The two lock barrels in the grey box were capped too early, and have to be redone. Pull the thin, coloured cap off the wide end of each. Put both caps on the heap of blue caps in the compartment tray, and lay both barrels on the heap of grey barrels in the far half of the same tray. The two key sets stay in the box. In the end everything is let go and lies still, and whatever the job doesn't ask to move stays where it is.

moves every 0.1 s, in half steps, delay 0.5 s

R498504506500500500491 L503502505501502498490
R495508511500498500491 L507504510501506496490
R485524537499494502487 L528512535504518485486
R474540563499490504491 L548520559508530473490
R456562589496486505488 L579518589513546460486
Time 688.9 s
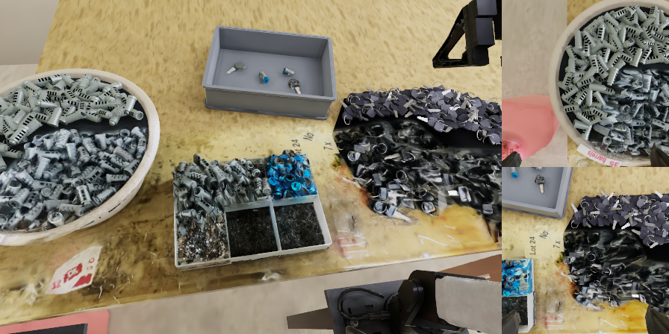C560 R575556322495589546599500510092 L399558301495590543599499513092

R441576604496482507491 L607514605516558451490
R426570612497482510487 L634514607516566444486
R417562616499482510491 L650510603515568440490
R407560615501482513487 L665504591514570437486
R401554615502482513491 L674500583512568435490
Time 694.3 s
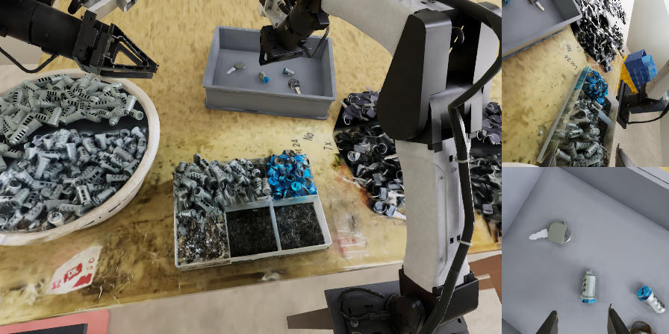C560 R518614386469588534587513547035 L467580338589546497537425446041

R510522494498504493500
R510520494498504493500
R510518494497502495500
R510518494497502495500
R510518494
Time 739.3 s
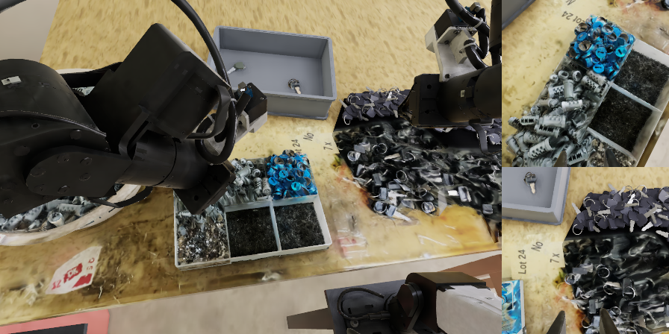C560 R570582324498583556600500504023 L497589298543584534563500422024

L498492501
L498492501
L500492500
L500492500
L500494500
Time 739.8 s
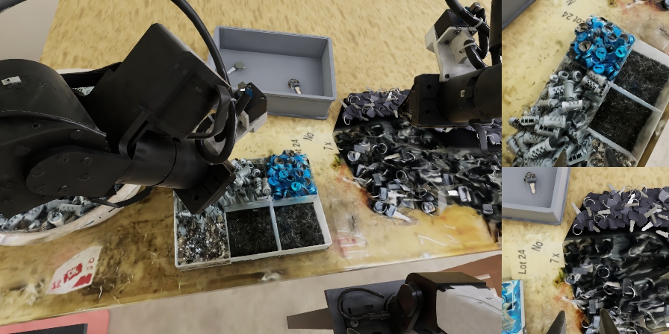C560 R570582324498583556600500504023 L497589298543584534563500422024

L500492500
L500494500
L500494500
L500494500
L501494498
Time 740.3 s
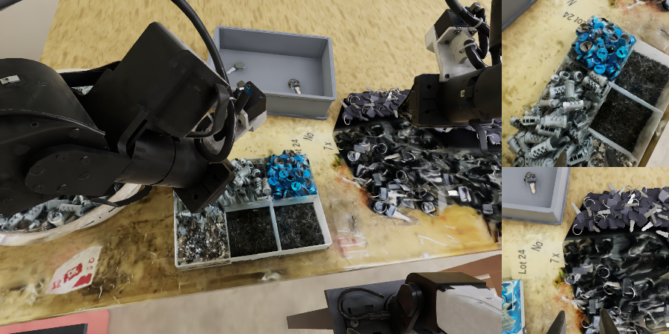C560 R570582324498583556600500504023 L497589298543584534563500422024

L500492500
L500494500
L500494500
L501494498
L500494500
done
